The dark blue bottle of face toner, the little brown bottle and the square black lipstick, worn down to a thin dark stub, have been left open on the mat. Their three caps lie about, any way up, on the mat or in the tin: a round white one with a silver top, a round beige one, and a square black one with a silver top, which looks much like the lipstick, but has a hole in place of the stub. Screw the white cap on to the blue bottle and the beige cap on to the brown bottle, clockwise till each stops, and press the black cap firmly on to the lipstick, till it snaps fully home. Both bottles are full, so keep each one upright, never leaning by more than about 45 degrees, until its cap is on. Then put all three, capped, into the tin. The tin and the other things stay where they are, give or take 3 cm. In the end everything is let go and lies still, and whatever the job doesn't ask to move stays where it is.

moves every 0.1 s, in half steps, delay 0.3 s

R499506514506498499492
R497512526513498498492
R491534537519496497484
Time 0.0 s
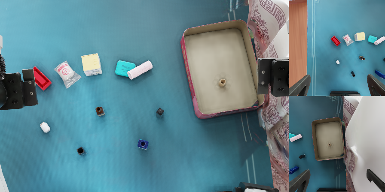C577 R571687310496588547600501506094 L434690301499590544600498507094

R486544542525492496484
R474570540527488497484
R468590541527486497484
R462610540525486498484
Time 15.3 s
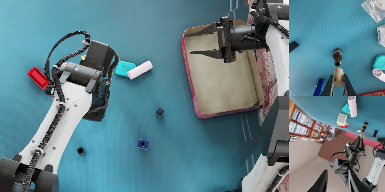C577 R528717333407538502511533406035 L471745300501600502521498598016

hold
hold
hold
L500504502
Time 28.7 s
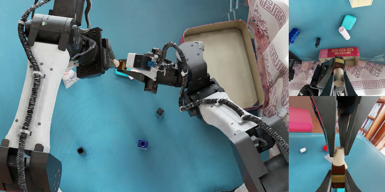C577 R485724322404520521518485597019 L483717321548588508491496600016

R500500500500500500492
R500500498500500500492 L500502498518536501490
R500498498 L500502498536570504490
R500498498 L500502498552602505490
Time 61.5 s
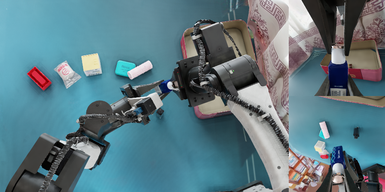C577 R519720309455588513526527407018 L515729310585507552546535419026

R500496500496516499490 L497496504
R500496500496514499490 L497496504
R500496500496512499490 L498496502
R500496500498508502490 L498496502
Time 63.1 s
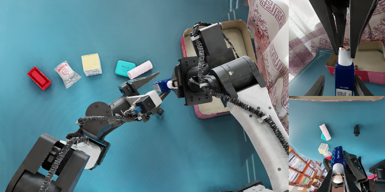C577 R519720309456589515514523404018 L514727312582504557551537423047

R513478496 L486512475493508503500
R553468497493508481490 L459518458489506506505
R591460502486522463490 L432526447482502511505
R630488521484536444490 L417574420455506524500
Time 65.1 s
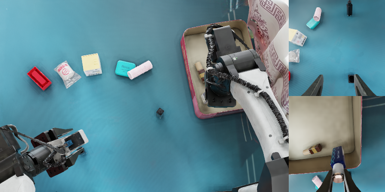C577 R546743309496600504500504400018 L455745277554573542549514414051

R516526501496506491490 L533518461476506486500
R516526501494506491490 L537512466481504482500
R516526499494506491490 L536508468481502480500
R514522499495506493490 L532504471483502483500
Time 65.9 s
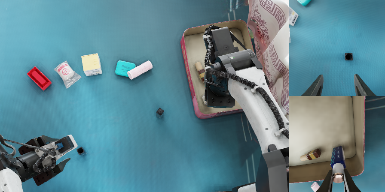C577 R547746309499600502498502400018 L450749272549580535548509413051

L525500476487500483500
R495494503 L522496482490500488500
R496494501 L517496487494498491500
R496494501 L509496494497498493500
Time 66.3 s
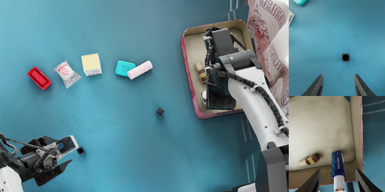C577 R549748309501600501497501400058 L452750271552579532548504412051

R496494501 L507496497
R496494501 L502496502
R496494501 L499496504
R496494501 L499498504
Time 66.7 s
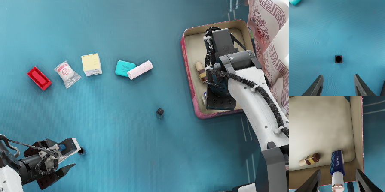C577 R549748309501600501497501400058 L454750268555578529548498412051

R496494501 L497498504
R496494501
R496496501
R496496501
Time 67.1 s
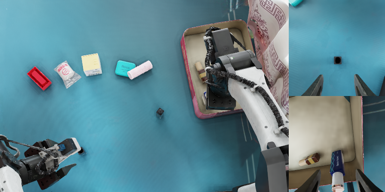C577 R549748309501600501497501400058 L454750269556577529548498412051

R496496501
R496496501
R498496502
R498496502
R498496502
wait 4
R500486498 L497510518503496505500
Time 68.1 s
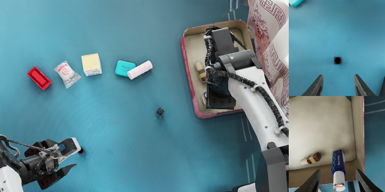C577 R549748309501600502497502400058 L454750269556577529548498412051

R500472498 L494522533507490507500
R495438493497502506500 L508536532505494505500
R490412486492502509500 L524546523504498501500
R476406475481506525500 L523542520
R466418463471510539500 L516534521
R473450459467510537500 L508526524506496503500
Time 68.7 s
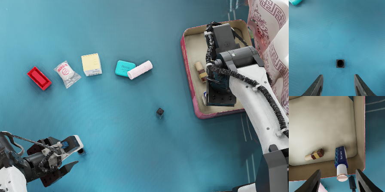C577 R547738312497600504497504400058 L458755270556578529548498412051

R479474460468508531500 L509522520504498501500
R484496467474504518500 L503516517
R490508476480502511500 L499512514
R495514483483502505500 L500510510
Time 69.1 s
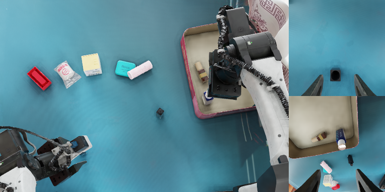C577 R543727310481598498492497400058 L460758271556578529548497412051

R498516489485502503500 L501508508
R499516492487502502500 L501508506502500500492
R501516492488502500500 L501508506502502500492
R501512494492502501500 L501506504502502500484
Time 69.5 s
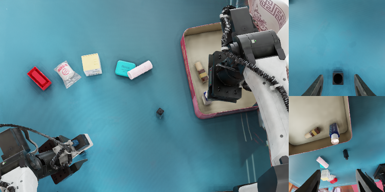C577 R542726308478597495492493401058 L460758272556578529549498413051

R501506494 L499504504502500500484
R503504496 L499502504502500500484
R501502496 L500500502502500500484
R500502498 L500500500500500500484
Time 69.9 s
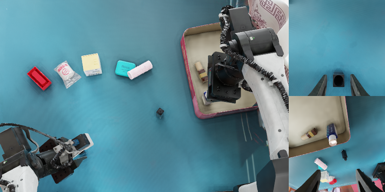C577 R542728308477597492492490401058 L460759273556577530549499413028

L500500498500500500487
L500500498500500500489
L500500498500500500490
L500500498500500500494
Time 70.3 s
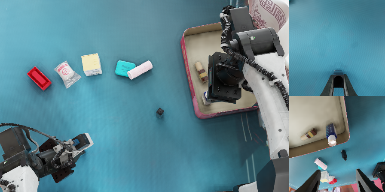C577 R542728308477597491491489401058 L460759273556577530549499413015

L500500498500500500494
L500500498500500500494
hold
hold
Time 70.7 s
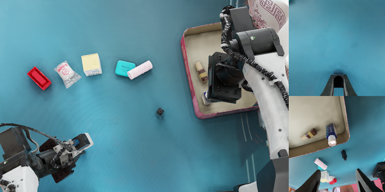C577 R542728308477597491491489401058 L460759273556577530549499413015

hold
R478500518521484508492 L500486500
R454498541542468518492 L500472500
R419490542566446528492 L501450508475484489490
R389472541589430536500 L499430516450466475490
R365454529606414545500 L499430528418444459490
R351444526615408551500 L503444527394426446490
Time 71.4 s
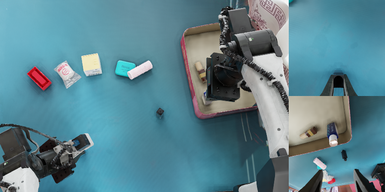C577 R537731309472596498506499400049 L460756274556577530551496414015

R344440521618402554500 L513456521374414435490
R340434520622400556500 L516454521368408432490
R339428514626400559500 L515444529368406432490
R340420508629398562500 L515442531366404431490
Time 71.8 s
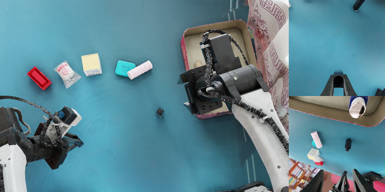C577 R518731305448584516543542420048 L459749280568572515568448448015

R344422496627398563500 L512442533364404429490
R350420489624400565500 L510442536364404429490
R360444487609408558500 L505442540366408429490
R371464483594416552500 L504442543370410430490
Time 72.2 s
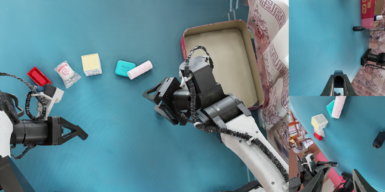C577 R500731301425564517556575464048 L461744286581557510557418510015

R388466488579432547500 L501448539385422439490
R402460492568444543500 L500454536400432445490
R421446500556462539500 L497462530419448455490
R434434506547476533500 L496470524434458462490
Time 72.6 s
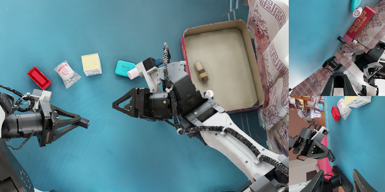C577 R481736297411545498545588513048 L462737292590537522509435575015

R451428512539484529500 L495478517456472474490
R461432513534490526500 L496484511471482483490
R469440515528492523500 L495490507483490491490
R471444513526492523500 L495492505489494494490
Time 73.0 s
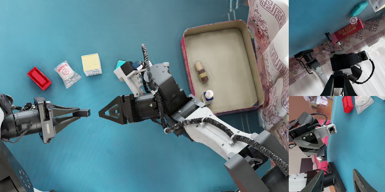C577 R475736295409541492538589526048 L462734295591531529486457589015

R474446511525492521500 L495494503492496497490
R474446511525494521500 L495494503494496497490
R476450512523494518500 L495494503
R480458509520496516500 L496494501
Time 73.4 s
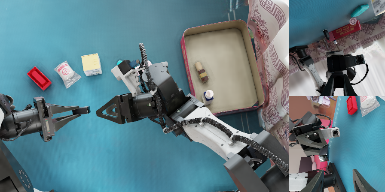C577 R474735296408539492536589528048 L462734296591530530482463591015

R488470508514498513500 L498496502
R493480507511500508500 L498496502
R497488504505500505500 L500496500
R500494502
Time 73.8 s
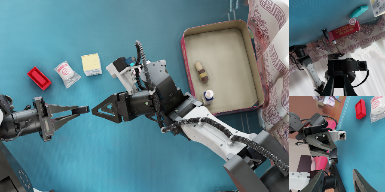C577 R471730297406533493529589536048 L461734296590529531480464591015

hold
hold
hold
hold
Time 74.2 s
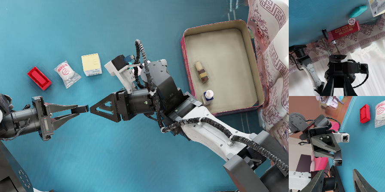C577 R471729297405532493527588538048 L461733296590529531480464591015

hold
R494502501500502500500
R483502503
R473506501
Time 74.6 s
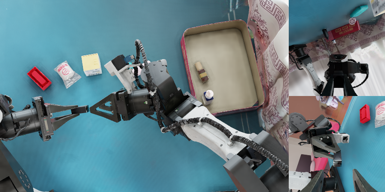C577 R471729297405532493527588538048 L461733296591529531480465591015

R465512502
R466520506498506498500
R472522511496508497500
R477520514496510497500
R481516515498510498500
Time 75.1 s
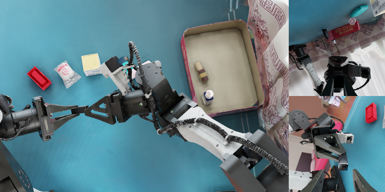C577 R466729295405530490524588540048 L461733296591529531480465591015

R487514516498510498500
R491514517499510496500
R495514517499510496500
R495514517499510496500
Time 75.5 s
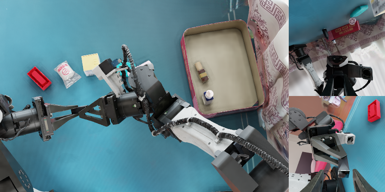C577 R464729294405530490523589540048 L461733296591529531480465591015

R495516515497508495492
R496516513497508495492
R498514512497508495484
R499508508498506498484
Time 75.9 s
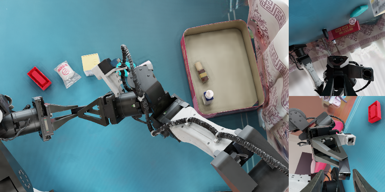C577 R463730295405530491524589540043 L461733296591529531480465591015

R499504504500504498484
R500502502500502500484
R500502500500500500486
R500500498500498500489
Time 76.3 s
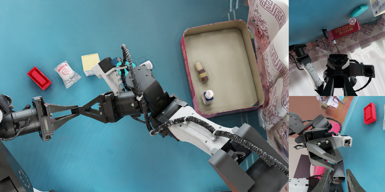C577 R463731297405532494527588538019 L461733296591529531480465591015

R500500498500498500490
R500500498500498500494
R500500498500498500494
R500500498500498500494
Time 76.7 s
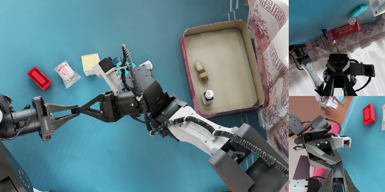C577 R463731297405532494527588538015 L461733296591529531480465591015

hold
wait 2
L500500500500500500519
L500500500500500500519
L500500500500500500515
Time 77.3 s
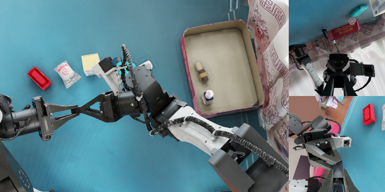C577 R463731297405532494527588538015 L461733296591529531480465591015

hold
R503500496
hold
R513498498498500500490 L489498496
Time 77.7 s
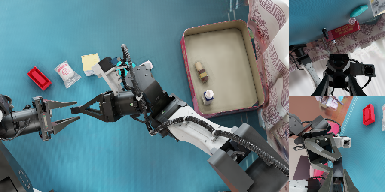C577 R463731297405532494527588538015 L461733296591529531480465591033

R524494500498502498490 L479494494
R552498503486520477490 L456488482503504519500
R581500504476538455490 L441488467505508538500
R624518502459562424490 L441498455508516568500
R656550502443580398490 L447502446511522596500
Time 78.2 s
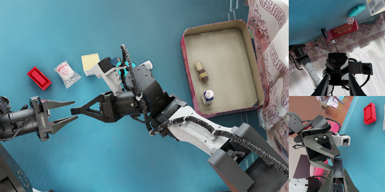C577 R464731296406533493528588537015 L458732296590530533479463590033

R670564502437588387490 L451508444511524610500
R680566496435590385490 L441518455511520618500
R679550489441588388490 L443524469510516603500
R675530485446584393490 L447524478510510589500
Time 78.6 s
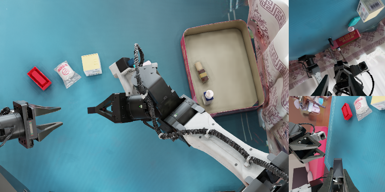C577 R477730297422562508562577510015 L451728289575558532500452588033

R662520493455580402490 L457526488507506564500
R651524497456576405490 L464524496506504548500
R636534498462566416490 L468520506506500532500
R620530501468558427490 L474516511506500523500
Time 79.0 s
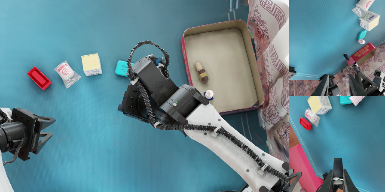C577 R495730299462592510585539465015 L447728283546584531530453583033

R599530491477540445490 L477514514507500518500
R582530484483528458490 L481512515507500516500
R567522479490518468490 L481510515507500516500
R558516482493514472490 L481510515508500514500
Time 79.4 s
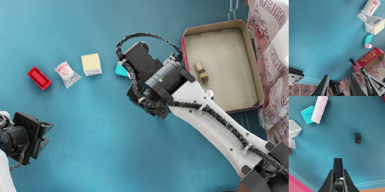C577 R505734302487599503582513444015 L446729282541586530532456584033

R556514484492512474490 L483506515508500512500
R554514483492512476490 L487504514506500509500
R552514483492510476490 L492502511505500505500
R552514483492510476490 L497500506
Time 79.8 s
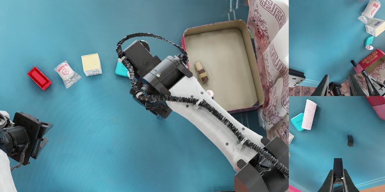C577 R506735302489599503581510442015 L444730282538587530534456583033

R548514484494508479490
R537512484493506482490
R525510486494504489490
R512504492497502493490
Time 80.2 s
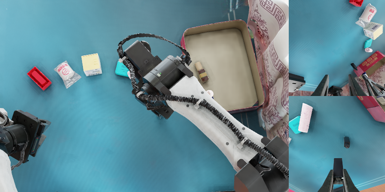C577 R510735301496600502579504439015 L443730284535588533535455582033

R505504495
hold
hold
hold
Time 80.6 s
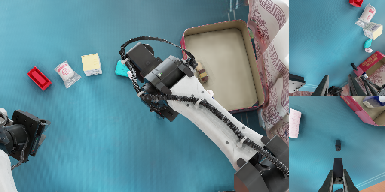C577 R513736300500600500578500437015 L443730284535588533536455582033

R496498501
R496498501
R496498501
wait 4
R497504504502498502490
R497510506502496502490
R497518506
R495524505
R495526507
R492524509503496505490
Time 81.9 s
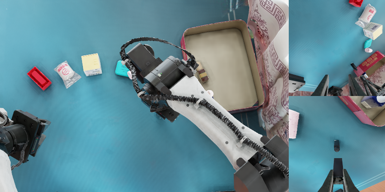C577 R513737299501600499578499437015 L443730284535588533536455582033

R492522511503496505490
R492522511503496505490
R492520509
R495514507
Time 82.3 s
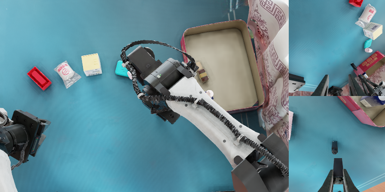C577 R514740299502600499578498437015 L443730284535588533536455582033

R492508509503496505490
R495506507504496503490
R495506507
R495506507
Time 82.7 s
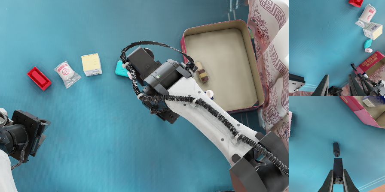C577 R513741299502600499578498438015 L443730284536588533535455582033

R495506505
R497504504
hold
hold
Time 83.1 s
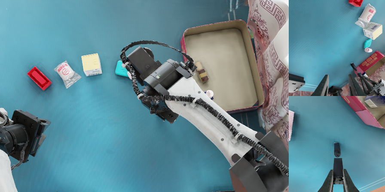C577 R513742300501600500579499439015 L443730284536588533535455582033

hold
R497508504502502502490
R495516505
R497528506
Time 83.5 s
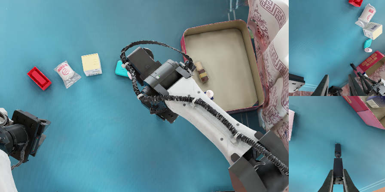C577 R513742300501600500579499439015 L443730284536588533535455582033

R497532506
R497536504
R497536504
R497530504
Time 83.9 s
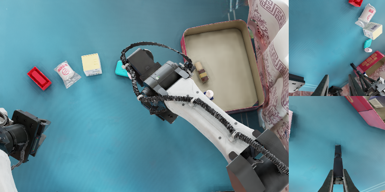C577 R513746300501600500579499439015 L443730284536588533535455582033

R500530500
R500540500
R500548500
R505562493495502495490
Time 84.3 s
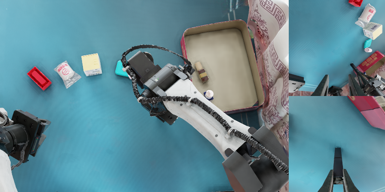C577 R513749300500600500579500439015 L443730284536588533535455582033

R513574486489502492490
R518572479486502487490
R523568474482502485490
R523568474482502485490
